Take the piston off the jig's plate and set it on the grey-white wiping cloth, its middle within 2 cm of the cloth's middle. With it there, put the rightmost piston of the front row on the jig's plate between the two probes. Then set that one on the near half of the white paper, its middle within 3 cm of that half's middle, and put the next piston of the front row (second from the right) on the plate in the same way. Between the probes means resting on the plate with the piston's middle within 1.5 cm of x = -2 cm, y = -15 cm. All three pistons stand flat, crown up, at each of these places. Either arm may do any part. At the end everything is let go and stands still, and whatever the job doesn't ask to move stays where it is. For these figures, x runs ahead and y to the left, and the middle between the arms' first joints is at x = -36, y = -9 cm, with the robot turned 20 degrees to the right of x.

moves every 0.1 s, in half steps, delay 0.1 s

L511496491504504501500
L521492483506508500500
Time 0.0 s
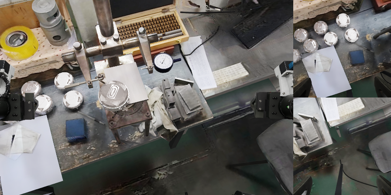C565 R587655319498589546600503499094 L410653318498587549600501501094

L551480458517518499500
L578464439527526499500
L608448418537536496500
L624440415542540491500
L614446428539530488500
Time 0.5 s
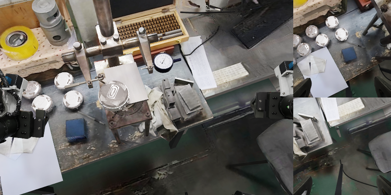C565 R587655319498589546600503499094 L427647305510579560598503481094

L594454448535516487500
L568458473530498488500
L553458490529486487500
L560452507529482485500
L575446513531482480500
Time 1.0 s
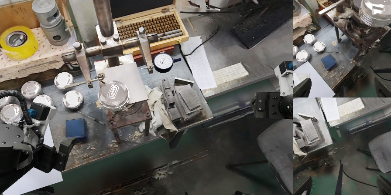C565 R587655319498589546600503499094 L448641293528567568592502461094

L598452528522482481500
L615460541515482483500
L600470557510476488500
L578480564507474491500
L546480557506476493500
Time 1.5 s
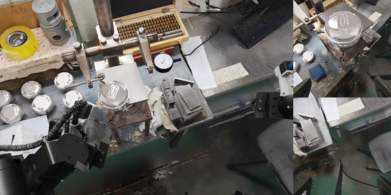C565 R587655319498589546600503499094 L471641299525566570593504463094

L526472547507480491500
L510468532509484490500
L498470522509486490500
L493474517508490492500
L494474515508490492500
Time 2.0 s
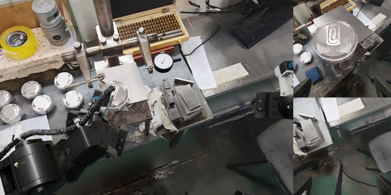C565 R587655319498589546600503499094 L475641302523567571594503467094

L494474515508492492500
L494474513508492492500
L495478511508492494500
L496484507505494495500
L498492506
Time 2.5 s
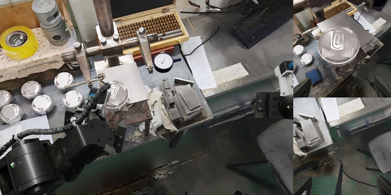C565 R587655319498589546600503499094 L474638304522563574596501471094

hold
hold
hold
hold
L504508509498498501500
L507512521498494501500
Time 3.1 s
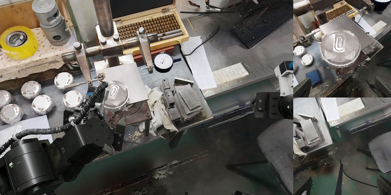C565 R587655319498589546600503499094 L474638305521563575596501472094

L509518534495490503500
L513522541494486500500
L514520539494486500500
L515518535494488498500
L512514530494490498500
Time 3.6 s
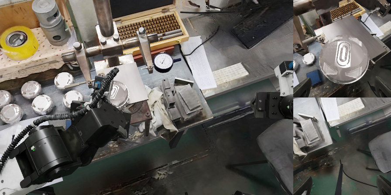C565 R587655319498589546600503499094 L476642313513566574598502481094

L511514528494490498500
L509512526496490499500
L508512523496492499500
L505510520496494499500
L503506519496494499500
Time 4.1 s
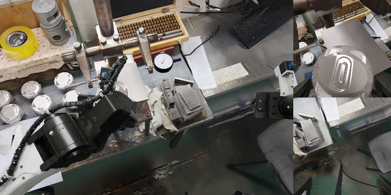C565 R587655319498589546600503499094 L477644319508567574599502488094

L503504511
L505506504
L505508497
L503506497
L503506497
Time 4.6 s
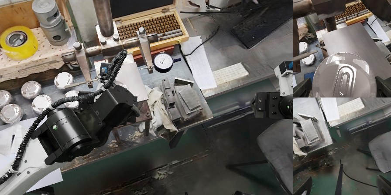C565 R587655319498589546600503499094 L478644321506567574600501490094

L503506497
L503506497
L503506497
L501506496
L501504496
L501504496
L501504496
L501504496
L501504496
L499502496
L499502498
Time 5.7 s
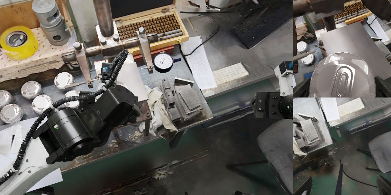C565 R587655319498589546600503499094 L478644320507568573599501490094

hold
hold
L499502498499500502460
L498500499500500500460
L500500500500500500472
L500500500500500500472
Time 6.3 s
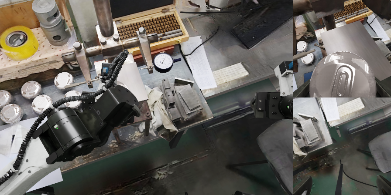C565 R587655319498589546600503499094 L478644320507568573599501490083

L500500500500500500472
L498492491502502501490
L498484485502504501490
L494472471504508501490
L488462461504512499490
L483454443509520496490
L473446428514526494490
L458440413519532493490
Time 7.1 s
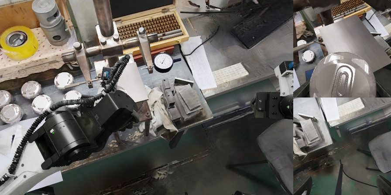C565 R587655319498589546600503499094 L477643313511569571598502482083

L449444409521536493490
L432466408516540496490
L422488409511544499490
L407506432506536500490
L400512455503530497490
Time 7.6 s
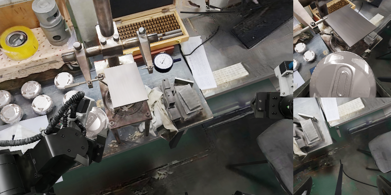C565 R587655319498589546600503499094 L462638294530565569591501459083

L406520486505516497490
L425526500507514498490
L448528508511512497490
L457522519516510496490
L455512535524504494490
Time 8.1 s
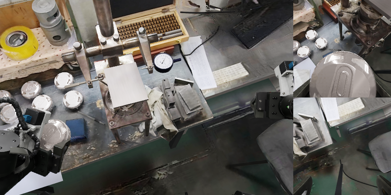C565 R587655319498589546600503499094 L438649292522571567595500469083

L448500550534498497490
L424504564539484501490
L400506574543472508490
L374516577542462512490
L360522577539456515490
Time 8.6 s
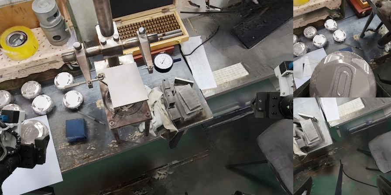C565 R587655319498589546600503499094 L416662299501570571600500499083

L353524573539456517490
L351522572538456521490
L350524574537458523490
L348526573535458524490
L354530567535460524490
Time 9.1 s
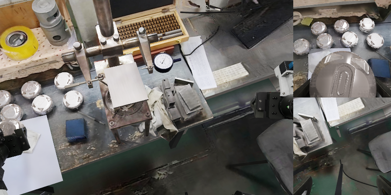C565 R587655319498589546600503499094 L390681306477569569595500532083

L362532563534462526490
L387536555534472528490
L402536551534478528490
L423540545532484528490
L437544540530488527490
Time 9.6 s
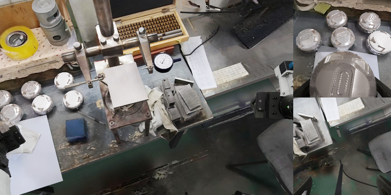C565 R587655319498589546600503499094 L374705311466570563588500548083

L457552525521492521490
L473560513515496515490
L475532514515496515490
L472508517518496518490
L472492519518496518490
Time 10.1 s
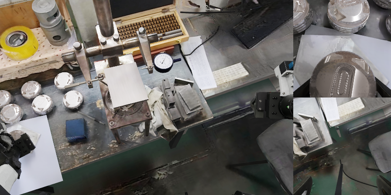C565 R587655319498589546600503499094 L375725310467573560587498550083

L483502510513498512490
L486500504509498511490
L489500501508498508490
L492498498507498506490
L495498496505498505490
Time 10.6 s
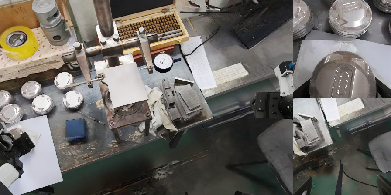C565 R587655319498589546600503499094 L373725312465570562587499550083

L495498496505498505490
L495498496505498505490
L495498496505498505490
L496498499
L496496501
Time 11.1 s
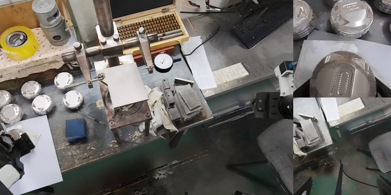C565 R587655319498589546600503499094 L373726311463569563586500550083

L498496501
L498496501
L498496501
L498496501
L498496501
L499496502500500500514
L499496502500500500513
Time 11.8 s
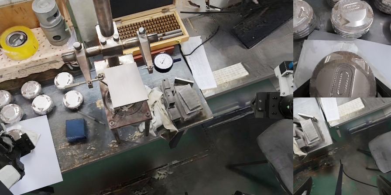C565 R587655319498589546600503499094 L373726311463568563586500550083

L499498502500500500511
hold
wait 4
L503486497
L505472491
L509448484
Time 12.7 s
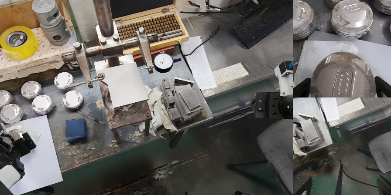C565 R587655319498589546600503499094 L373724311463568563586500550094

L508432479
L518416486497502497500
L533410493491506493500
L570438526486514490500
L601468556483520487500
